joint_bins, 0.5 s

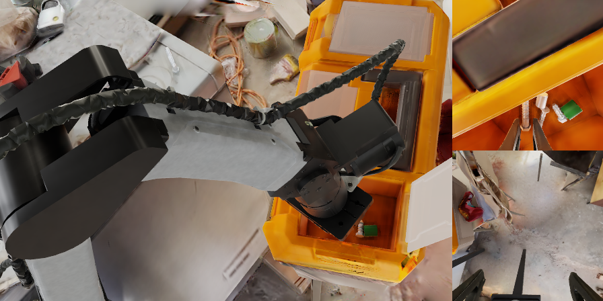R joints -13 77 98 -84 -6 -11, 276 -355 314, 47 -1 -88, -1 -100 0, 93. L joints -40 107 54 -25 -2 -21, 264 94 -20, 17 -11 -98, -33 -94 5, 16. Camera 5 13 713, 35 31 -88, 40 -90 -16

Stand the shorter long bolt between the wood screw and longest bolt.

128 128 128 128 128 128 255 128 130 125 134 128 128 40
